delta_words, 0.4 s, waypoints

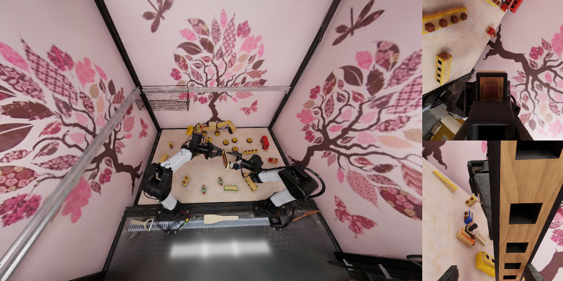R 110 686 427, -92 -2 39, 25 -79 56, 58. L 57 661 451, 93 36 7, 27 -80 54, 31. Camera 871, 0 77 64, 100 0 0

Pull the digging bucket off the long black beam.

R left 3 up 14 away 4 tipaway 1 tipleft 2 close 1 L right 3 up 14 near 6 tipaway 1 cw 3 tipright 2 close 31
